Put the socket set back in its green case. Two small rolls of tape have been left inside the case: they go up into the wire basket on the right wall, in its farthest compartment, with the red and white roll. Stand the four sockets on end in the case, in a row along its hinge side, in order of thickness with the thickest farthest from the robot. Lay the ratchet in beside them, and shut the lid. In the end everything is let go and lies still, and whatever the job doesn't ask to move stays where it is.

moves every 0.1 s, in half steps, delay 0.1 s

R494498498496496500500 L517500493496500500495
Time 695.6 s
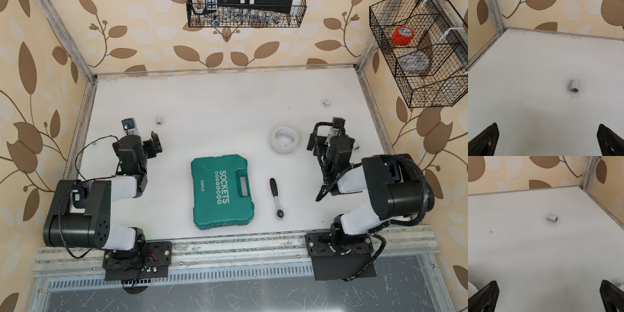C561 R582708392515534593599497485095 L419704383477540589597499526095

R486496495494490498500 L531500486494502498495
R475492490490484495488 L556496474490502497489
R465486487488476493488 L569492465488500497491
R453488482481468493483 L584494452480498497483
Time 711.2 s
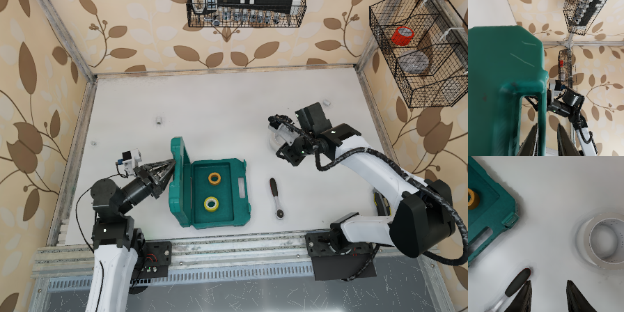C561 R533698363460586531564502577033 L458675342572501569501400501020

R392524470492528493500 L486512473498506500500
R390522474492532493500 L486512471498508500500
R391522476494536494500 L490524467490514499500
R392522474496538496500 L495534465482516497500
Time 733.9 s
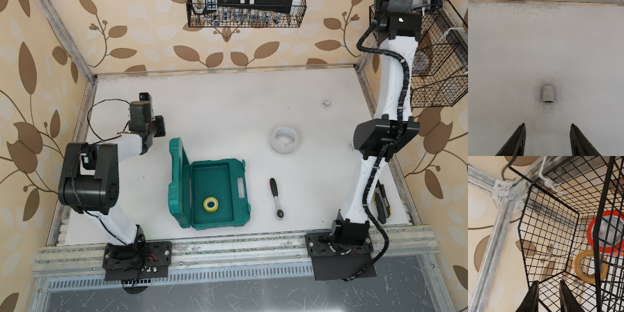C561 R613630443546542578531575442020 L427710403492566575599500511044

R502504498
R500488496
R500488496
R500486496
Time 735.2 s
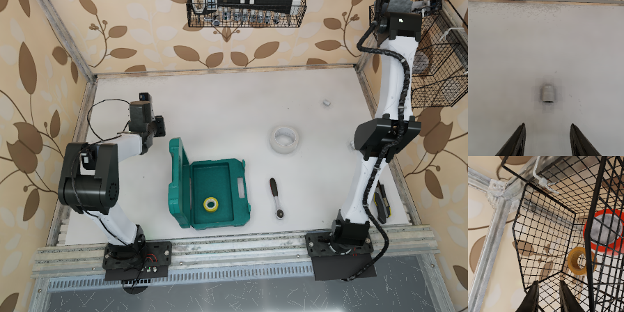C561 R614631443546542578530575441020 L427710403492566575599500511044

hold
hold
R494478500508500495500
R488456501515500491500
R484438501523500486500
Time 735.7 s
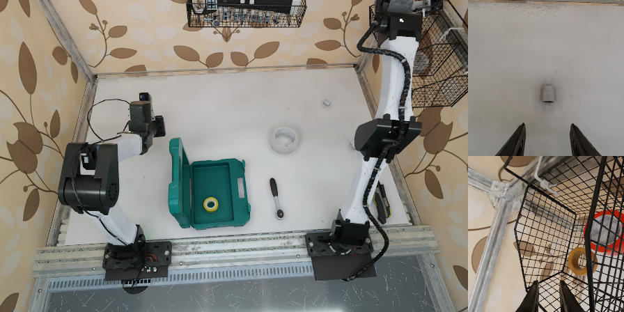C561 R614630442547541578530576442020 L427710403492566575599500511044

R482424505529500482500
R468446500519494483500
R460464497511488485500
R447490490499480486500
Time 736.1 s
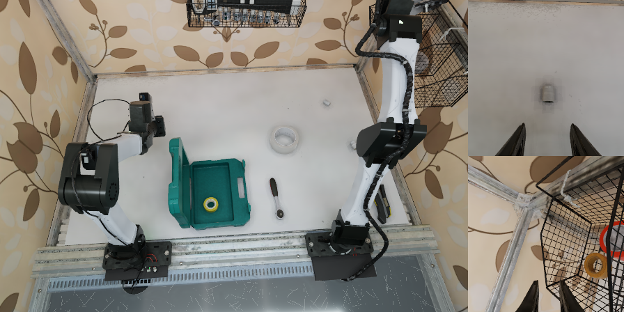C561 R611621441548529583536579451020 L427710403492566575599500511044

R435504483491474483500
R418514474487464481500
R404520467486456479500
R399528458486450477500
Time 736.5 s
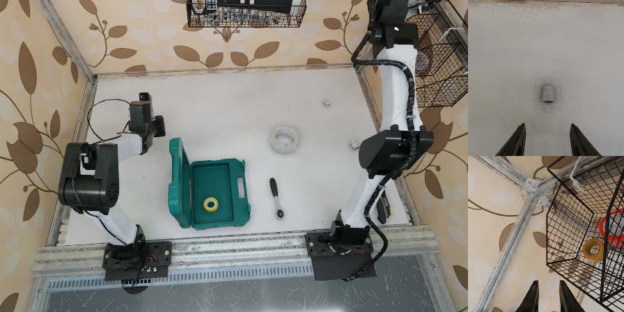C561 R602623434540532586548572451020 L427710403492566575599500511044

R397530458486448475500
R397538456488446475500
R397544456488444473500
R397554454488444473505
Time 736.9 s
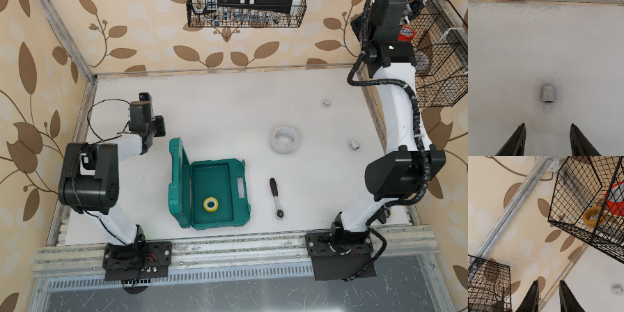C561 R588628424522536591567562459020 L427710403492566575599500511044

R397554452490442473505
R397554450492442473505
R398554448494442473500
R400556446494442473500
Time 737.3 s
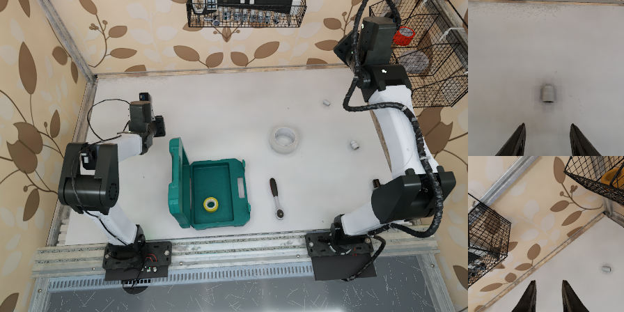C561 R575636414504540592582551474025 L427710403492566575599500511044

R400560444494442473500
R400562442494442473500
R400564440496442474500
R402566439496442476500
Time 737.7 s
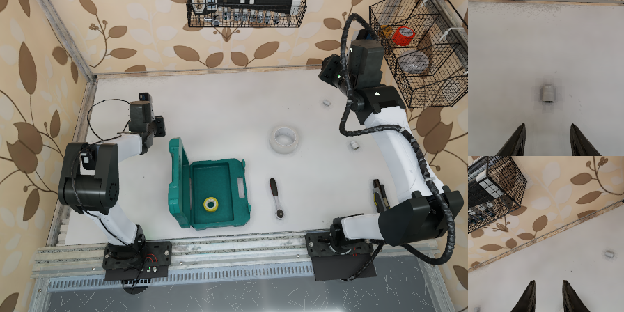C561 R562645403486544589592539496025 L427710403492566575599500511044

R404568437496442476500
R404568437496442476505
R405568435498442476500
R407570433498442478500
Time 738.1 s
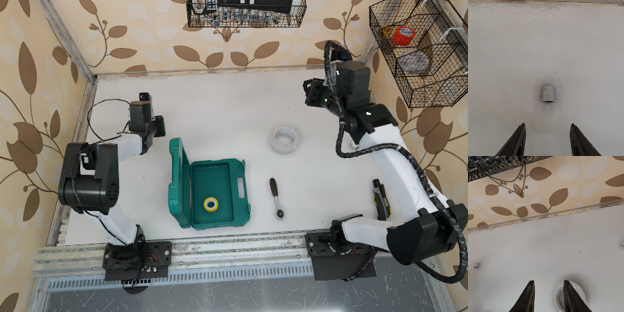C561 R549654391468549581594528520029 L427710403492566575599500511044

R409572431496442478500
R411570431498442478500
R411572429498442478500
R413576425496442478500
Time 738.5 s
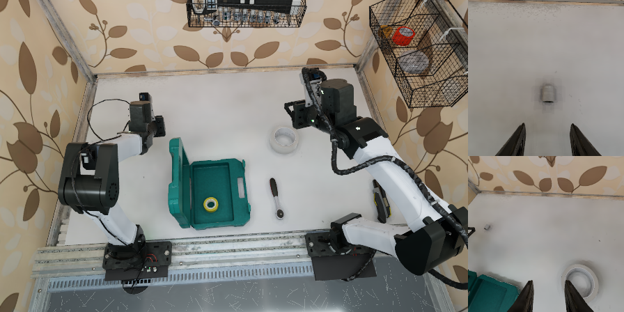C561 R537664380454555570588518544029 L427710403492566575599500511044

R415574425496444478500
R417574424496444480500
R420578422496444480500
R420580420496444480500
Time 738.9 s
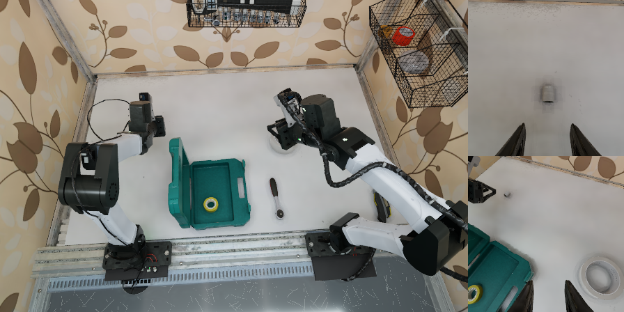C561 R525673369443561555575510566029 L427710403492566575599500511044

R420580422496442480500
R420582422494442479500
R422588422494444477500
R424588416494444477500
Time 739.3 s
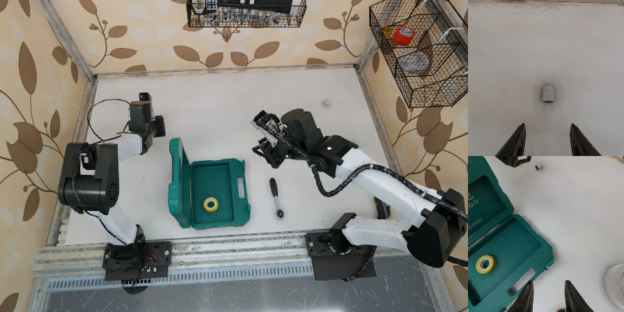C561 R514683357437568538555503584029 L427710403492566575599500511044

R424588414494444479500
R426586414494444479500
R428588414494444479500
R432584415493446481500
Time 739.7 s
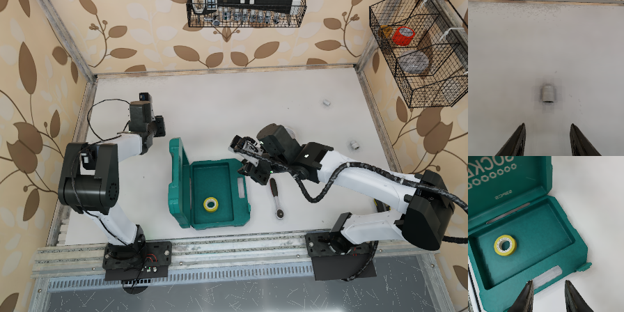C561 R502694344438575521531499595029 L427710403492566575599500511044

R434578419495448484500
R441564427495452486500
R445554436495456490500
R452540446496464494500
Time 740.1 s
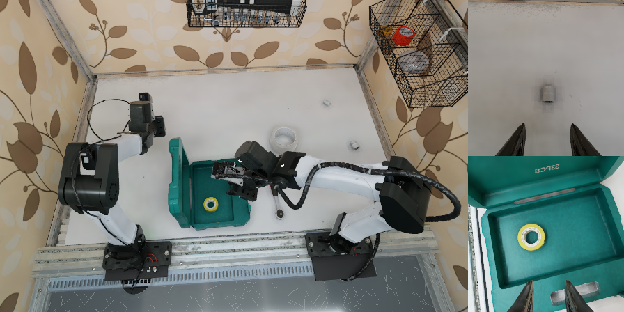C561 R494705334442582506508499600029 L427710403492566575599500511044

R458536451496468494500
R469528460494476496500
R476524468494482496500
R486518477492488497500
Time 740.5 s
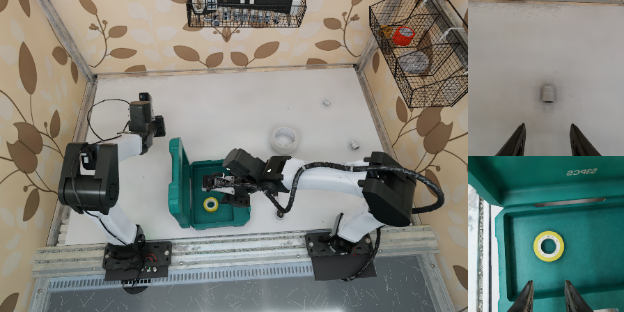C561 R490708330444583501498497600029 L427710403492566575599500511044

R488516479492490497500
R489516481492490497500
R491518481492492497500
R491518481492492497500
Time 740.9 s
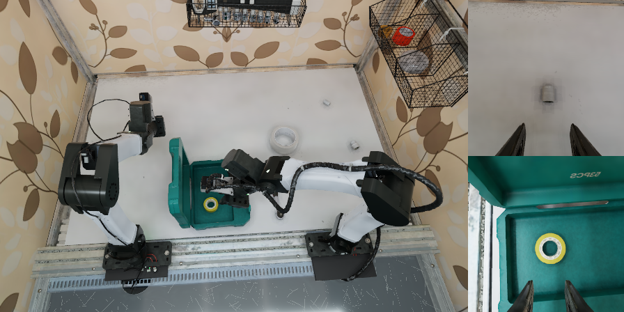C561 R490708329443582501497497600029 L427710403492566575599500511044

R491518481492492497500
R495516484492492497500
R497506490496496498500
R496500496
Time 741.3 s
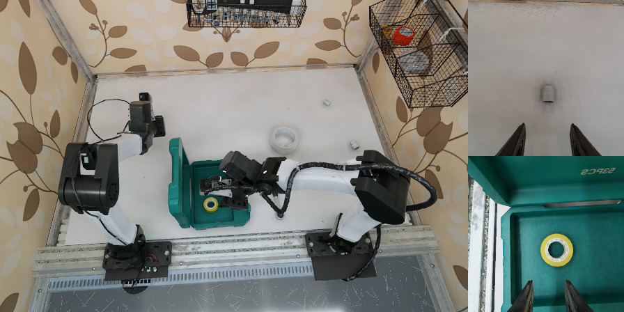C561 R489710327445583496494500600029 L427710403492566575599500511044

hold
R502504498
R506506498
R506504498
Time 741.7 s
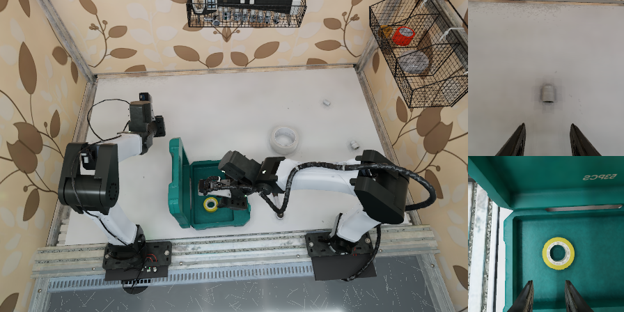C561 R488709327444583496493500600029 L427710403492566575599500511044

R506504500
R506504498
R506504500
R504504500
R504504500
R504504500
hold
R482522499500500500495
R466538495500500500495
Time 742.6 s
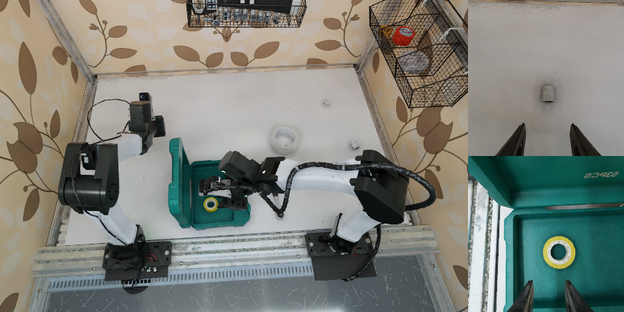C561 R488710327445583496493500600028 L427710403492566575599500511044

R454546497500500500495
R452534502
R451512508503504510500
R453500513505504512500
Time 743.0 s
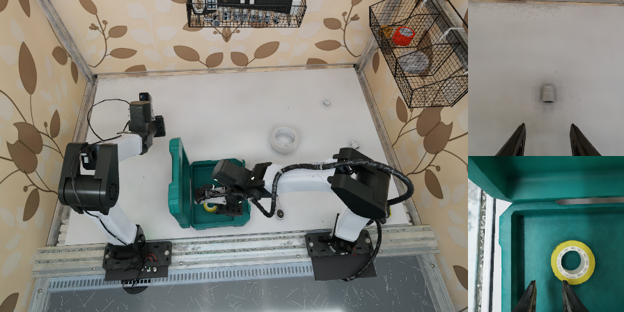C561 R485720324449586493491503600024 L427710403492566575599500511044

R461500511505504512500
R469498512503504510500
R477500510503504508500
R481504511503504508500
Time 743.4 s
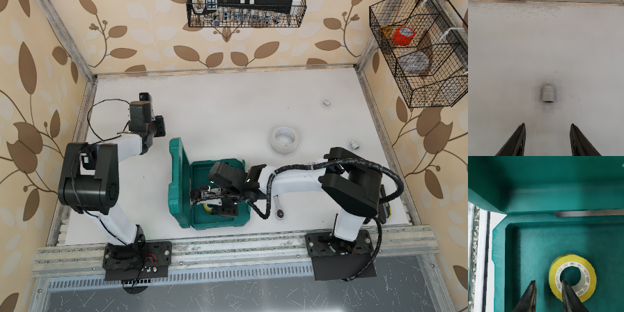C561 R482721325447585494491502600024 L427710403492566575599500511044

R483504509504504506500
R485508507502504506500
R490512505
R492514505
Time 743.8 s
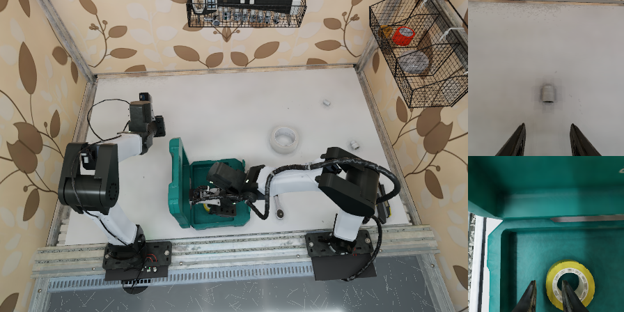C561 R480722325446584495492501600024 L427710403492566575599500511044

R496514506
R498512504
R498506504
R496504504
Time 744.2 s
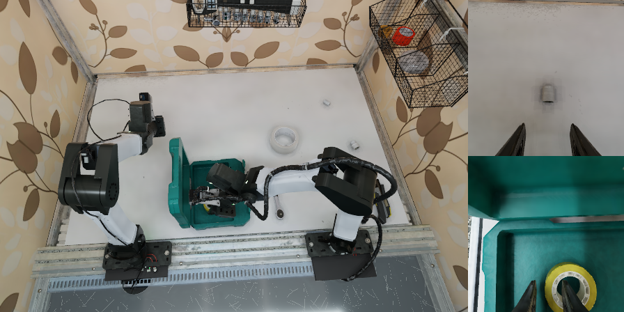C561 R480723325446584495492501600024 L427710403492566575599500511044

R496504504
R498504504
R498504504
R500504504
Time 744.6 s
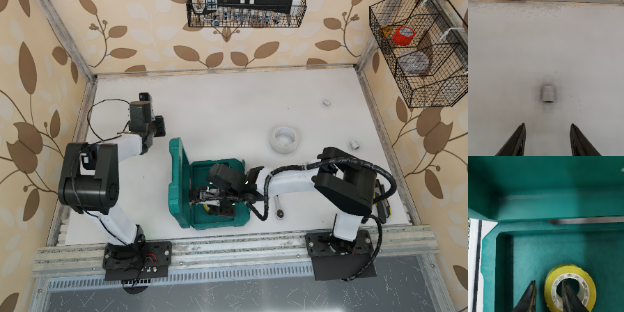C561 R480724326445583495492501600024 L427710403492566575599500511044

hold
hold
hold
hold
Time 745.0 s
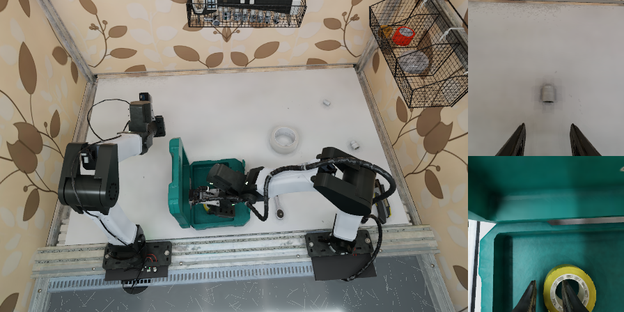C561 R480724326444583495493501600024 L427710403492566575599500511044

R502500500500500500495
R502500500500500500495
R500500498500500500492
R500500498500500498492
R500500498500500498492
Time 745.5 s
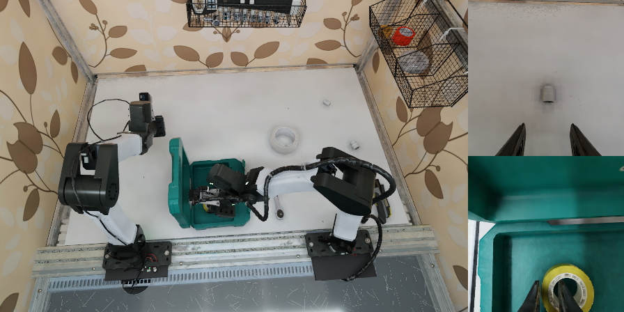C561 R479724326444583496493500600014 L427710403492566575599500511044

R504502500500500498494
R504502500500500498495
R502502500500500498495
R506484500500500498506
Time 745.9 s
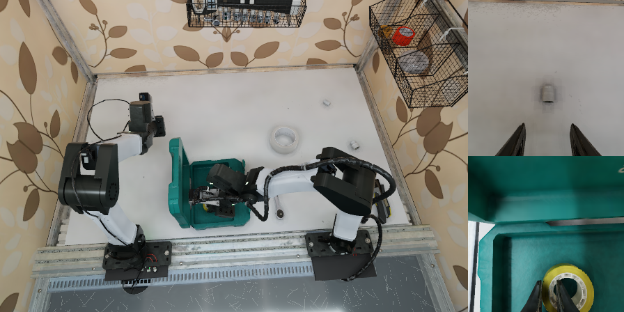C561 R479724326444583496493500600014 L427710403492566575599500511044

R510466501
R514450501
R516434499
R515424511502506506500
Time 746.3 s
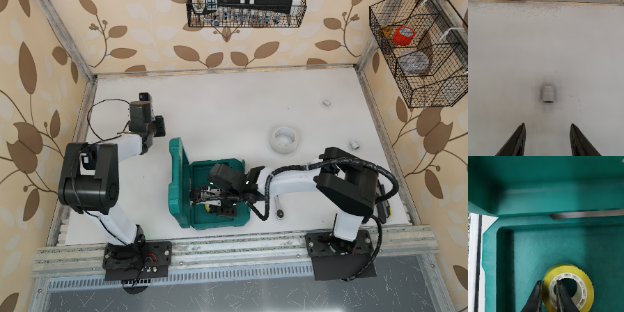C561 R482722325448585495493502600014 L427710403492566575599500511044

R514418525503514512500
R525416540503526514500
R534414549501534516500
R548412556501540516500
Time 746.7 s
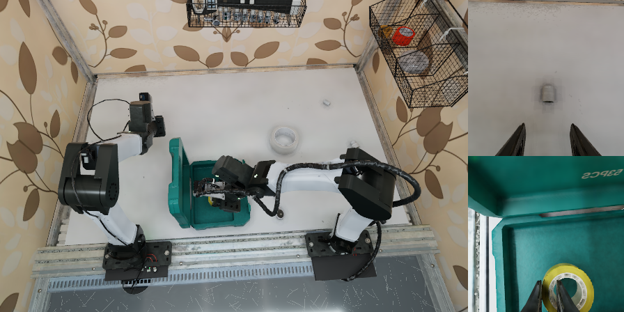C561 R485711330443582501503500600014 L427710403492566575599500511044

R558412562501546516500
R563412567501550518500
R567412569501552518500
R571414571501552518500
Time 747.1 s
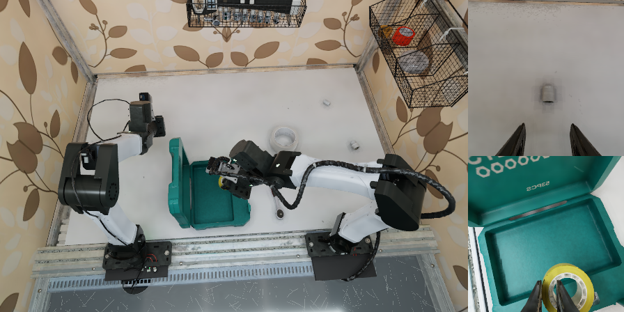C561 R495698340439577517527501596014 L427710403492566575599500511044

R571416571501552518500
R573416572501550520500
R571414569501550520500
R569408571504550522500
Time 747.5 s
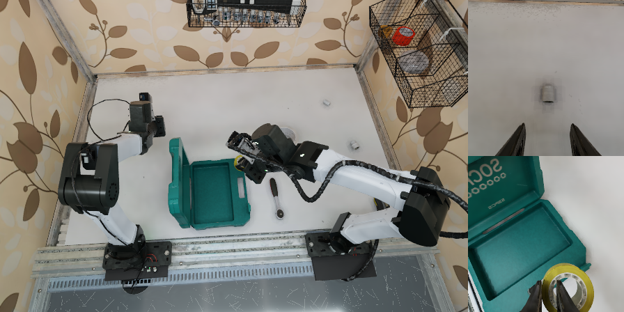C561 R506688352440573533552504586014 L427710403492566575599500511044

R567400573506550525500
R567396573508550527500
R569394573508550527500
R569394571510550527500
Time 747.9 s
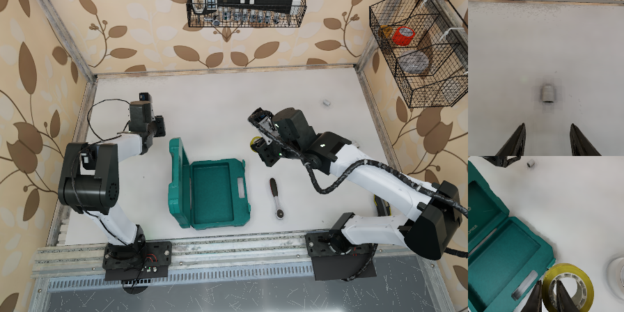C561 R517678364445568549572509569014 L427710403492566575599500511044

R569396571510550527500
R571396571512550527500
R573396572512550527500
R575394570514550527500
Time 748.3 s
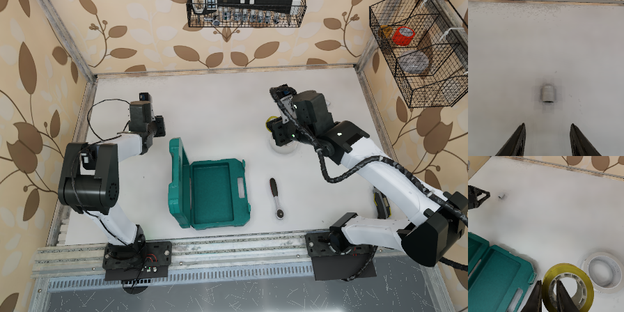C561 R529667375454562564586516548014 L427710403492566575599500511044

R575394570516550527500
R575398570514550527500
R575404570514550527500
R577408572514550527500
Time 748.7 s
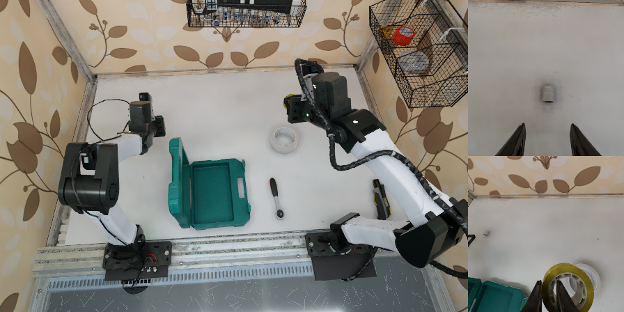C561 R540654387466554577594524525014 L427710403492566575599500511044

R577408570514550527500
R579406570516550527500
R579404568518550527500
R583406566518550527500
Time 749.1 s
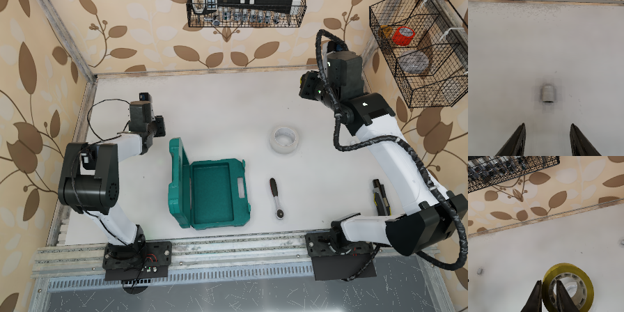C561 R552644398481548586594534502014 L427710403492566575599500511044

R583406566520550528500
R585408565520550526500
R586410563520550526500
R588410563522550526500
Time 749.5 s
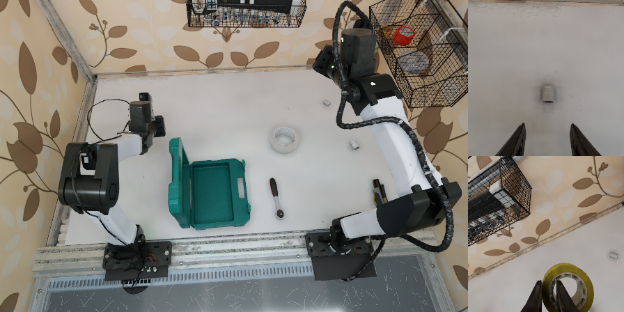C561 R564634410498541591587545481014 L427710403492566575599500511044

R590412561522550526500
R592418559522550526500
R592420555522550526500
R594426553524550526500
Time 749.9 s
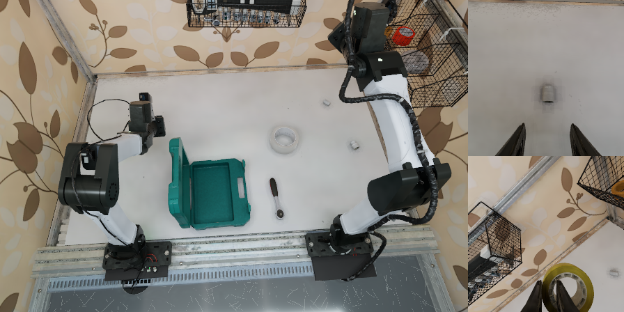C561 R577624421516535592574557465014 L427710403492566575599500511044

R594428551526550526500
R593438545524548524500
R589442543524546522500
R582454532523542520500
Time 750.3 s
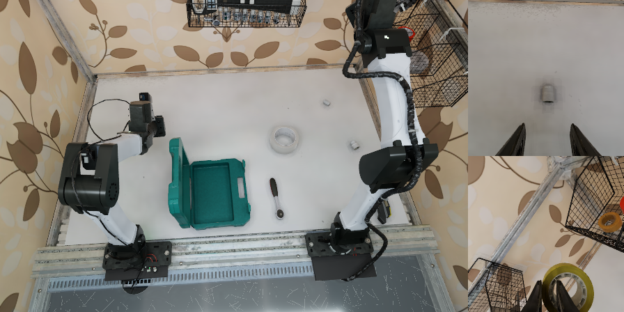C561 R590616432534529590557569456014 L427710403492566575599500511044

R574460526523536516500
R561470517519530513500
R551470512517526509500
R538470505514520507500
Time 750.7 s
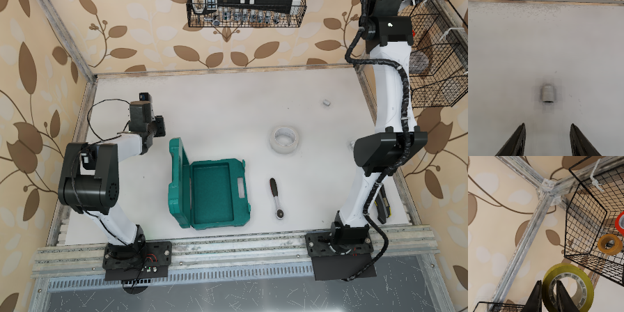C561 R600614437546525585545576454014 L427710403492566575599500511044

R528474500512514505500
R520480496508510503500
R517482493506508500500
R513482493506506500500
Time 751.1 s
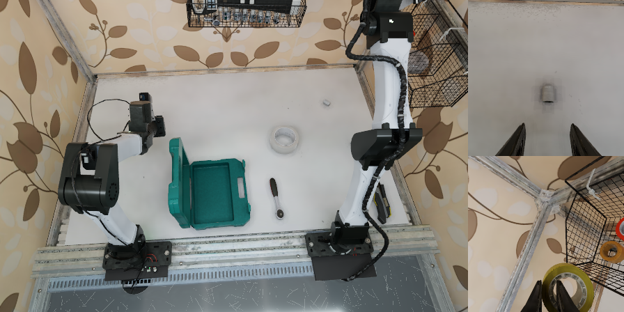C561 R602613438549524584541579453014 L427710403492566575599500511044

R512482495506504498500
R510482495506504498500
R510482495506504498500
R508482495506502498500
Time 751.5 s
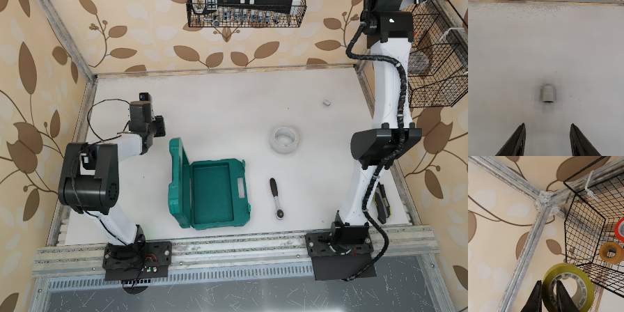C561 R602613438550524583540579453014 L427710403492566575599500511044

R506482496506502498500
R502484496
R500484496
R498488498
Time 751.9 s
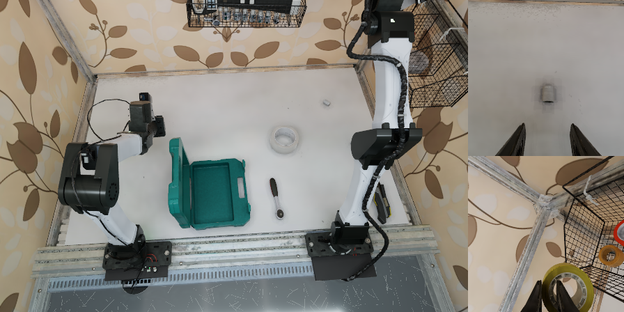C561 R603612438551523583540579454014 L427710403492566575599500511044

R498492496
R498494496
R498496496
R498496494
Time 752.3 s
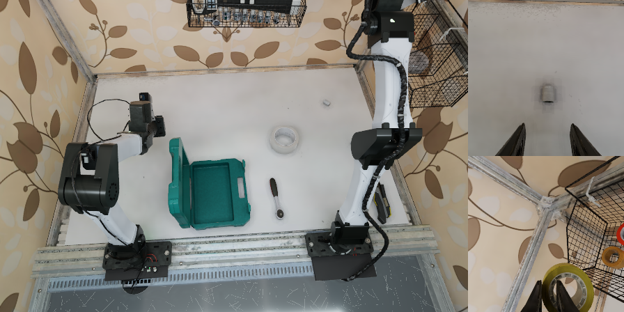C561 R603611438551522583540580455014 L427710403492566575599500511044

R498494494
R498494494
R498494496
R498494496
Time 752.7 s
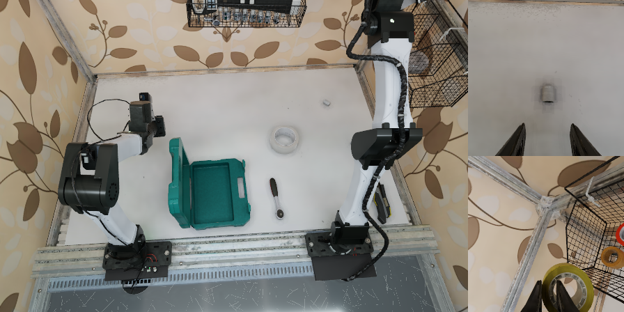C561 R603611438551522583540579454014 L427710403492566575599500511044

R498496496
hold
hold
hold
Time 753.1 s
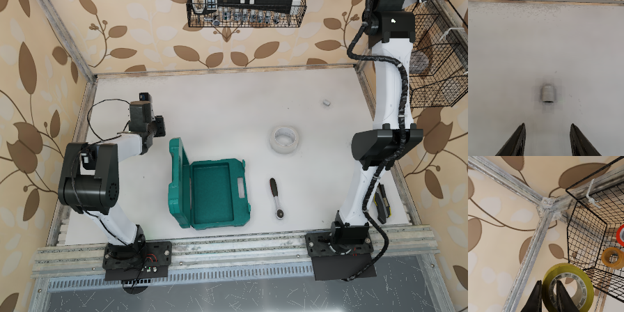C561 R603610437551521583540580455014 L427710403492566575599500511044

R500504502
R500506504
R500506504
R519524517496500502500
R536544533
R539550539
R537566541488498505500
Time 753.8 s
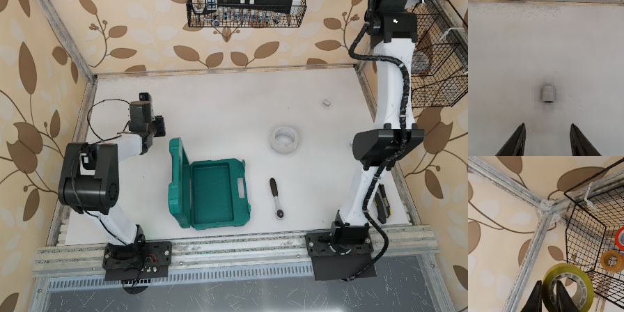C561 R608614438552523582539579453014 L427710403492566575599500511044

R524558534487496509500
R516560531487494511500
R512566529485496511500
R508570525481496513500
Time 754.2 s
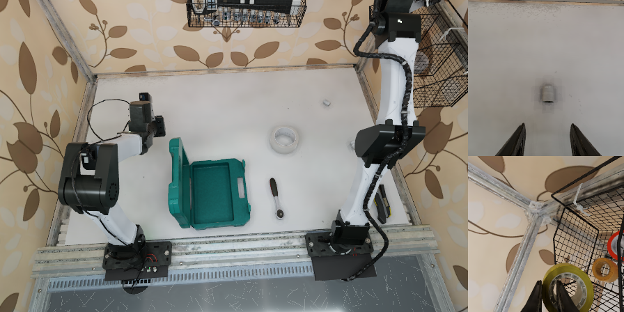C561 R612617440551526582538578451014 L427710403492566575599500511044

R506570525481496513500
R504568522481498513500
R505566516483498511500
R503554514487498509500
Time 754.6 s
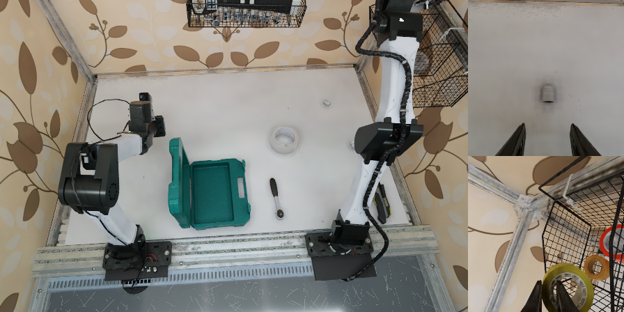C561 R613622441550533580536577447014 L427710403492566575599500511044

R503552514487498509500
R505546512487500509500
R505544510489500509500
R505548514489500509500
